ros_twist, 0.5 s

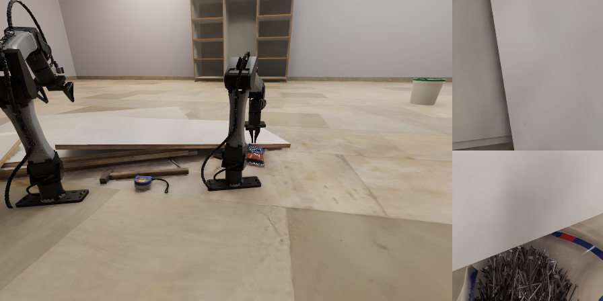R 270 -457 77, 2 0 -100, -18 -98 0, 9. L 272 354 296, 45 0 -89, 1 -100 1, 93. Camera -738 -174 430, 92 -14 -36, -15 -99 -1

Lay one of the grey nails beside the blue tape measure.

right_twist: {linear: {x: -0.001, y: 0.000, z: -0.007}, angular: {x: 0.00, y: 0.00, z: 0.01}}
right_gripper: {position: 0.008}
left_twist: {linear: {x: 0.000, y: 0.000, z: 0.000}, angular: {x: 0.00, y: 0.00, z: 0.00}}
left_gripper: {position: 0.093}
